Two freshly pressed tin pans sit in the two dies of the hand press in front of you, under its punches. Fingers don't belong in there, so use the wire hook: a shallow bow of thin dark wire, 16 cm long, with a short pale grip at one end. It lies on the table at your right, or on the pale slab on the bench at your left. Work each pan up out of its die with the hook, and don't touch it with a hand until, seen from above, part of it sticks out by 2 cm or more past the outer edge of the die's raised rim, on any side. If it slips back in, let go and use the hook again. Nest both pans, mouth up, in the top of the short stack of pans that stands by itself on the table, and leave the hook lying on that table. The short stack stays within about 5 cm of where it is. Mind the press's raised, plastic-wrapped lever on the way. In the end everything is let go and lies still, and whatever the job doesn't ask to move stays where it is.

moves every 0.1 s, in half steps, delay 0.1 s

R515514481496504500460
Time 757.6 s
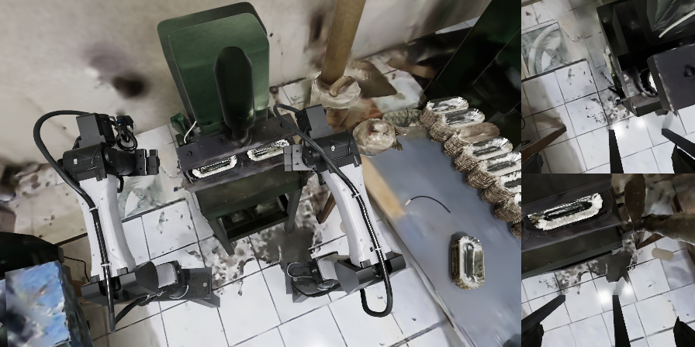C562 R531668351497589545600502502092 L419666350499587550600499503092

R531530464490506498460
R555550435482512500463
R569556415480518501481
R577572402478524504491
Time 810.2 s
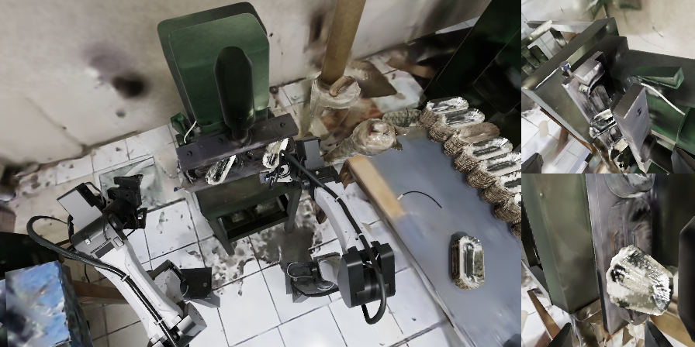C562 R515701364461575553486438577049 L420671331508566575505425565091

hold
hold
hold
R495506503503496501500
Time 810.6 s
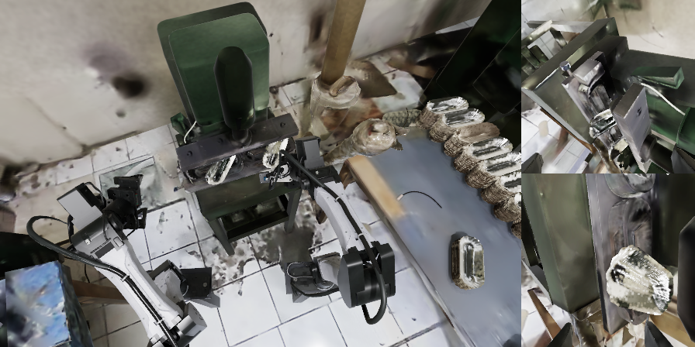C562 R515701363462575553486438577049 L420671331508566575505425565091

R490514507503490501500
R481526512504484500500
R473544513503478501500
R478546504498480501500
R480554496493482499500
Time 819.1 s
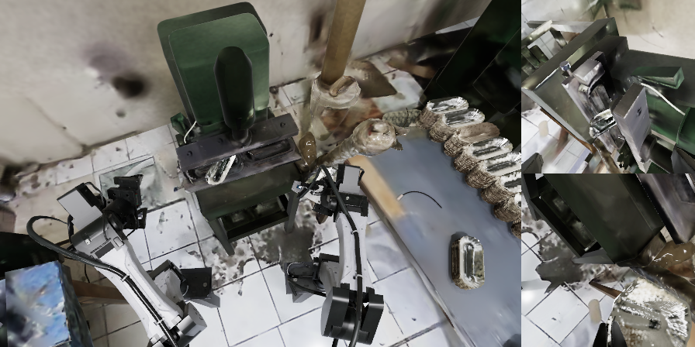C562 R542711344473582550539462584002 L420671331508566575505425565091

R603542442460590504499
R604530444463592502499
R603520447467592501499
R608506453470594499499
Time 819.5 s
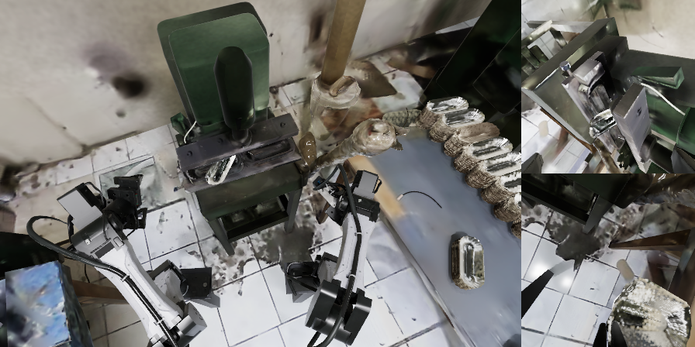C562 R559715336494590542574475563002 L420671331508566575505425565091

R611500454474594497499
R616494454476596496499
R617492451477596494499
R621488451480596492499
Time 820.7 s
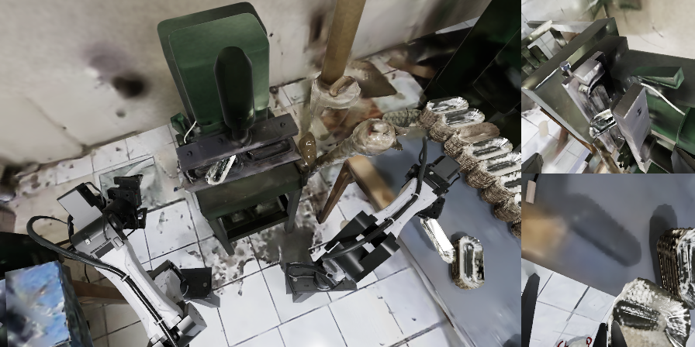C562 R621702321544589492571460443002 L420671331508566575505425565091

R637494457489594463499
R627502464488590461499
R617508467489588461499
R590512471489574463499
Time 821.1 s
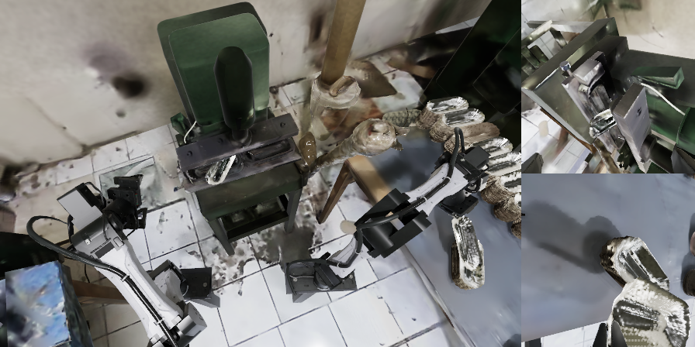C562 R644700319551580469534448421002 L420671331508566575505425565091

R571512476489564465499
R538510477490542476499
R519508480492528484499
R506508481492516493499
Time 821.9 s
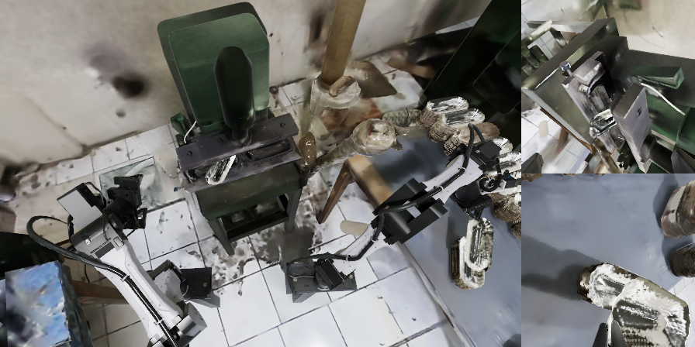C562 R655700317552570452499444417002 L420671331508566575505425565091

R499516489493504504499
R499508494
R498502496
hold
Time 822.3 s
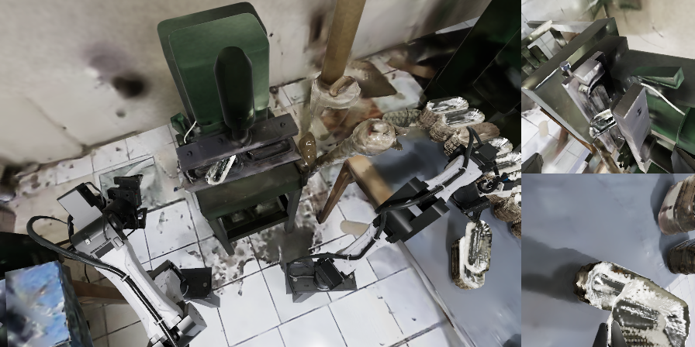C562 R655702316551569448497441419002 L420671331508566575505425565091

hold
hold
R505510491
R510518484497496504499
R518534473496494504499
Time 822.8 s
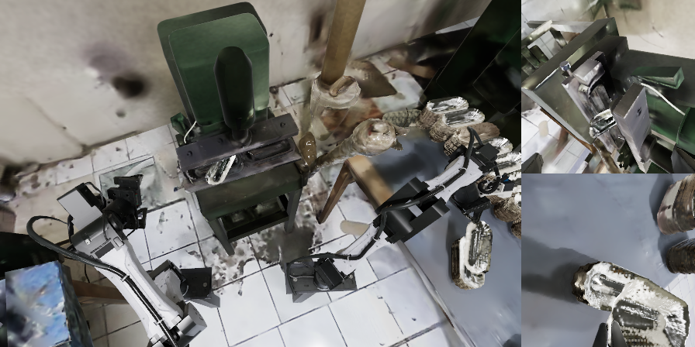C562 R656702316551569448496441419002 L420671331508566575505425565091

R519546466491490509499
R517552467491488509499
R512550474491488509499
R504538485492490511499
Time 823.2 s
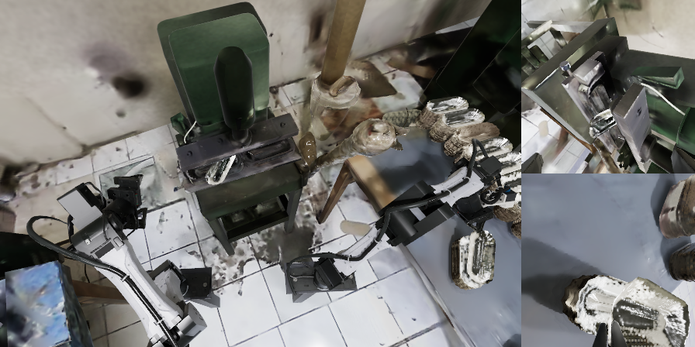C562 R660709310551568447497440420002 L420671331508566575505425565091

R499532494495490509499
R500534500496492506499
R497540499496494506499
R498532501498494505499
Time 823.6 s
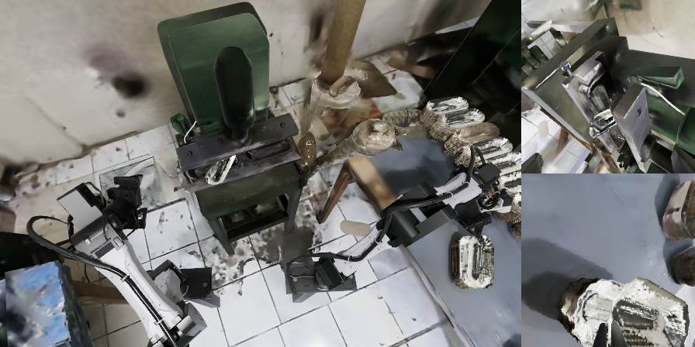C562 R661713308551567447500438421002 L420671331508566575505425565091

R496530502498496505499
R496530502498496505499
R497532504498496505499
R496530502498496505499
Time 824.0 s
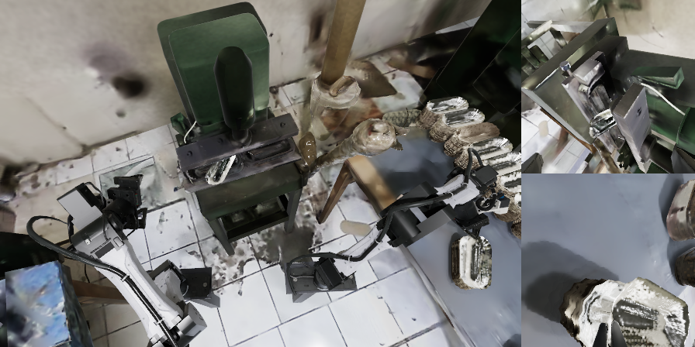C562 R661716308551567447501438422002 L420671331508566575505425565091

R496530502498496505499
R497528504500496504499
R496524502500496504499
R496522502498496505499
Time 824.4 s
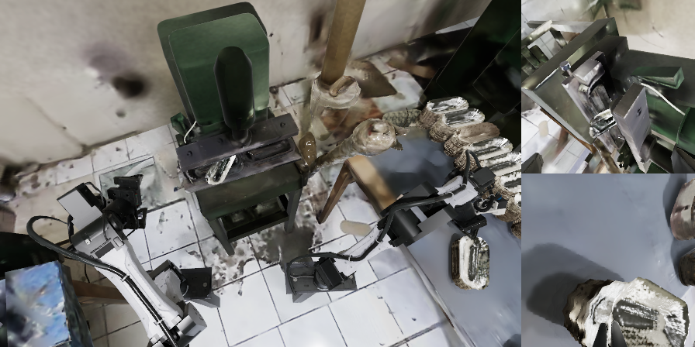C562 R661718308551567447501438422002 L420671331508566575505425565091

R496518502498496505499
R497516504500496504499
R497516504500496504499
R497516504500496504499
R496516502
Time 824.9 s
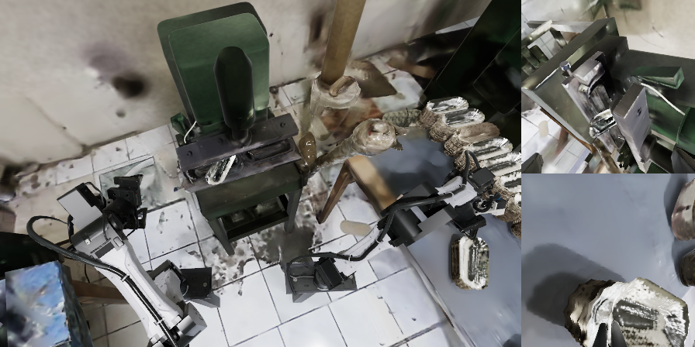C562 R661719308551567447501438422002 L420671331508566575505425565091

R496514502
R497512504
R497508504
R497508504
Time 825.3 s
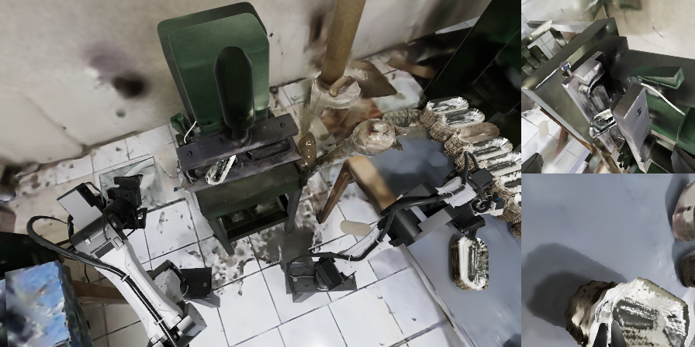C562 R661720308551567447503437423002 L420671331508566575505425565091

R497508504
R499508503
R499506503
R499504503
R499504503
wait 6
R500500500500500500514
R500500500500500500514
R500498500500500500509
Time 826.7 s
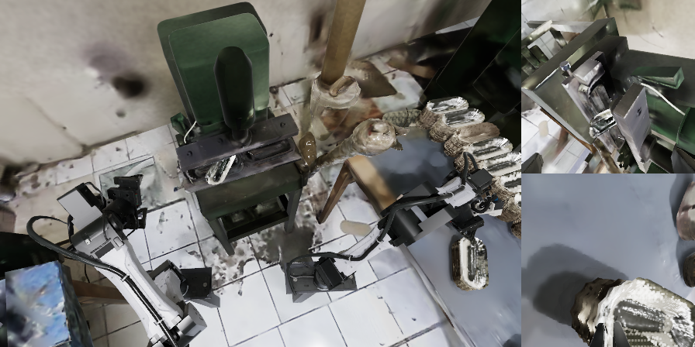C562 R661721308551568447503437422009 L420671331508566575505425565091

R498500505
R498500505
R500500504
R492492511
R485486519
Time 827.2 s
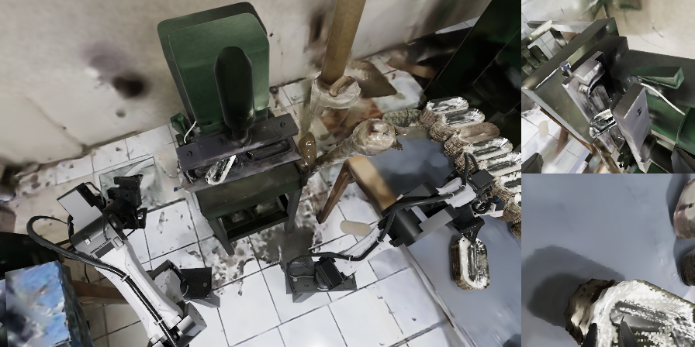C562 R661720308551568446502437422014 L420671331508566575505425565091

R471476528
R460464542500496500500
R434460539502484504536
R414458529504476507536
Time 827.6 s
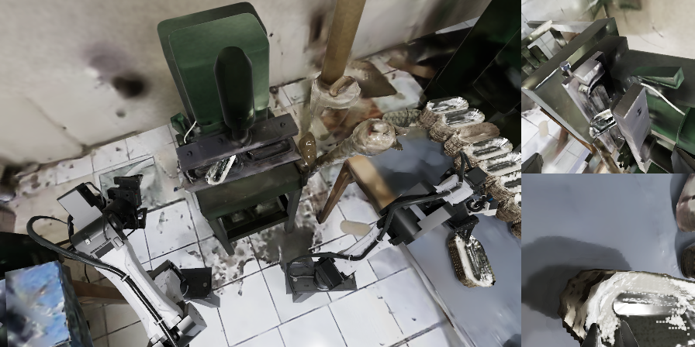C562 R656720309548568445505435424023 L420671331508566575505425565091

R372480521504458522518
R350502516498444532500
R337516522494428538500
R340520532494420537500
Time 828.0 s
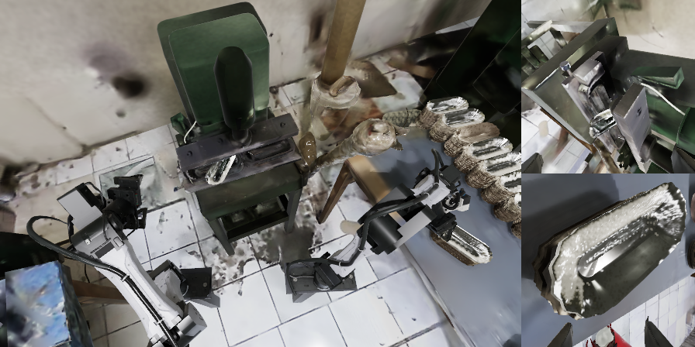C562 R634721311548576455528439426049 L420671331508566575505425565091

R353502546494412525500
R359496554496408520500
R364496563495402516500
R365498566494398514500
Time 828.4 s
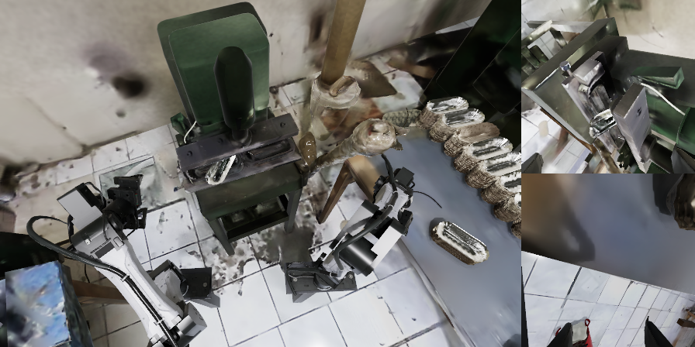C562 R605727318546585476569448450049 L420671331508566575505425565091

R368492572494396510500
R369486574496394506500
R367478574497394504500
R365472575499394503500
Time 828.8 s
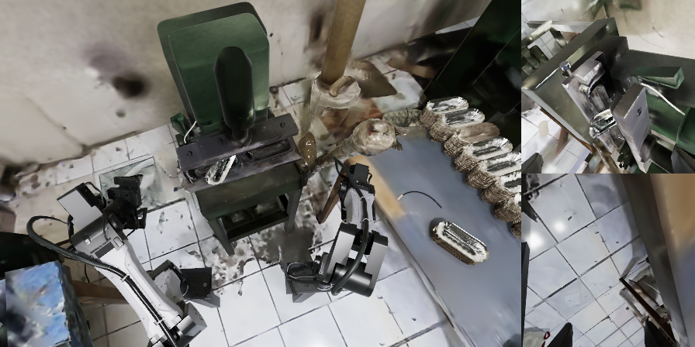C562 R581730331544590501590456498049 L420671331508566575505425565091

R362464573503398501500
R360458569506400499500
R357444568513404498500
R354432574520408499500
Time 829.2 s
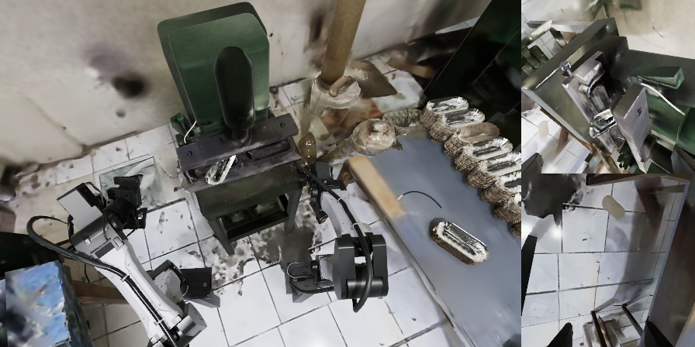C562 R555729340532593520579463548049 L420671331508566575505425565091

R349420574525412501500
R344418568527414500500
R342418555527418500500
R340418546528422502500
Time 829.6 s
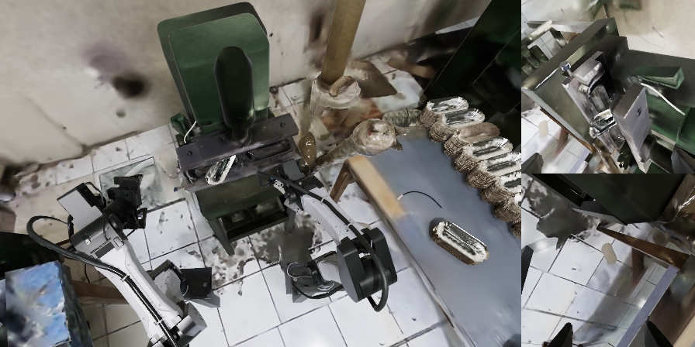C562 R529723348514592538550461577049 L420671331508566575505425565091

R339414535529426504500
R336410525529428506500
R335408514532430506500
R336406507533432508500
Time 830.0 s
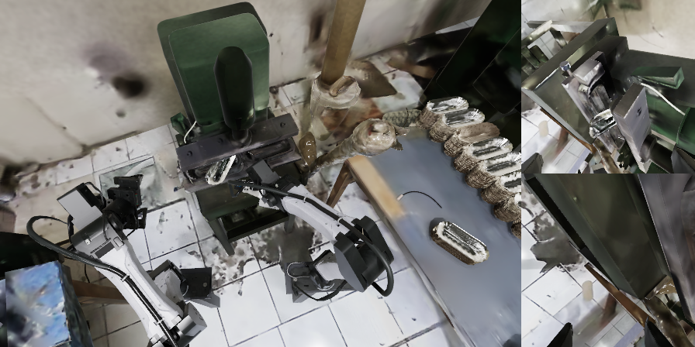C562 R502716351492588547517455588049 L420671331508566575505425565091

R344406496534438510500
R352406490534442510500
R378414489529454510500
R403420492527462509500
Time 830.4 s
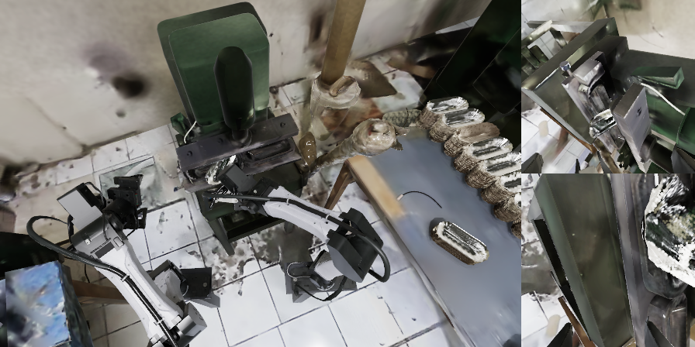C562 R477708348471582550491446584049 L420671331508566575505425565091

R443432501523478506500
R469440509519488506500
R484446512516496505500
R486448516516498505500
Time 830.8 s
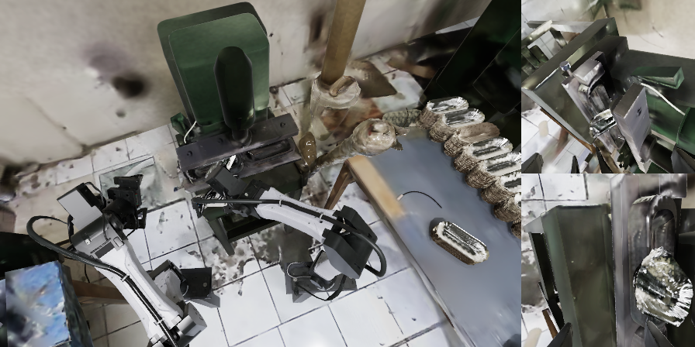C562 R469705346463580548482443580049 L420671331508566575505425565091

R487448515516498505500
R487448515516498505500
R493456512513500505500
R498470510511502504500
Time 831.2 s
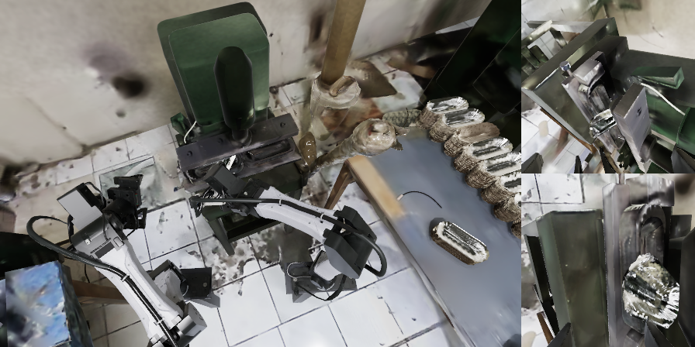C562 R467702346461578550481441578049 L420671331508566575505425565091

R503480505508502503500
R504484504
R504486500
R503490501
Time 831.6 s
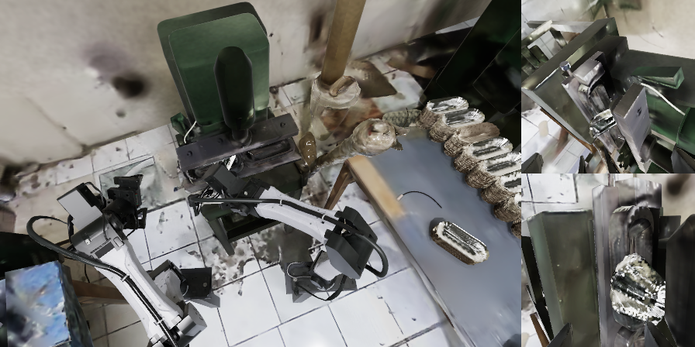C562 R467700347461576552482438576049 L420671331508566575505425565091

hold
hold
hold
R495510503
R490520507497500499500
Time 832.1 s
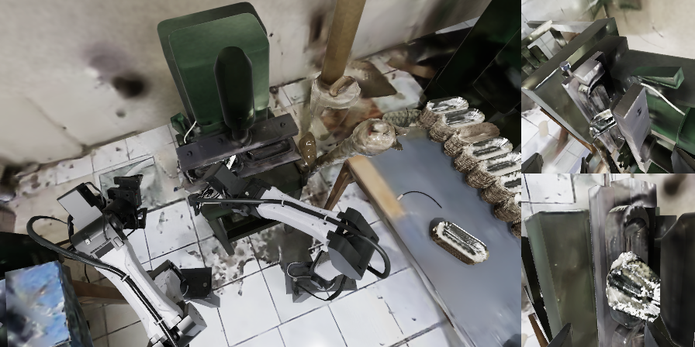C562 R467699347460575553482437575049 L420671331508566575505425565091

R485536514495500498500
R482554518492500497500
R485556514491498495500
R488558512490498494500
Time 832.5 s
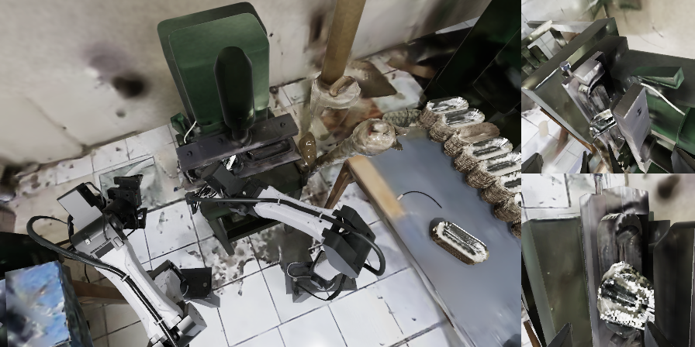C562 R463700349458573555484435574049 L420671331508566575505425565091

R491556513488498495500
R492560515488500495500
R495556516490500494500
R496548515491500495500
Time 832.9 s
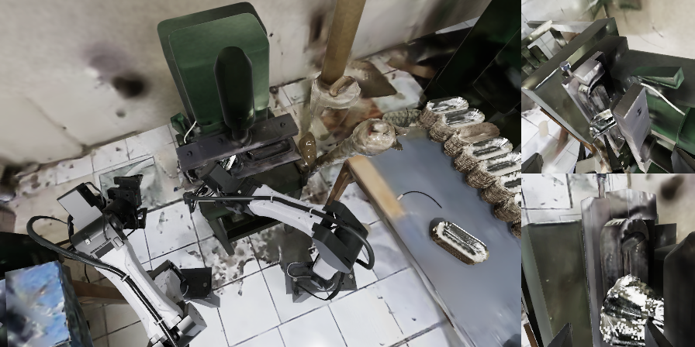C562 R461704351458573553483436575049 L420671331508566575505425565091

R498546514491500495500
R500542513491500495500
R498542514491500495500
R496542515493500495500
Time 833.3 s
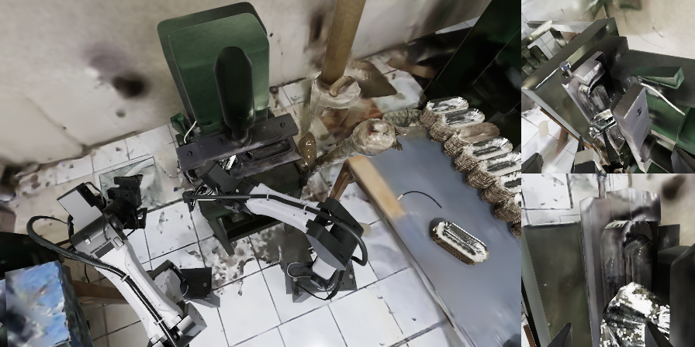C562 R460706353458574553483436575049 L420671331508566575505425565091

R497538513494500496500
R501532511494500496500
R504528507494500496500
R505528506491500495500
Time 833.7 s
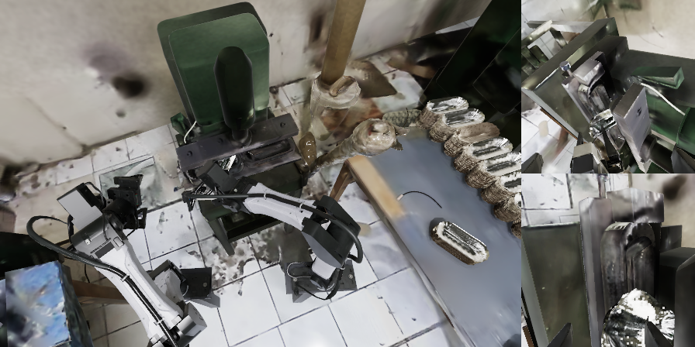C562 R459708354458574553483436575049 L420671331508566575505425565091

R505528506491500495500
R504528507492500497460
R504524503494500496460
R502514499496498497471
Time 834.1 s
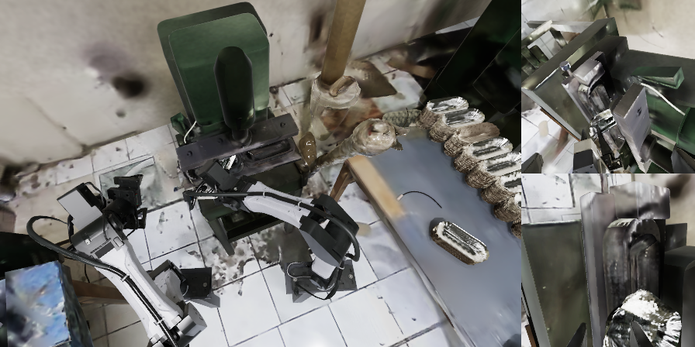C562 R459710355459575552483438577020 L420671331508566575505425565091

R502508499497498499490
R502506499
R502504499
R502504499
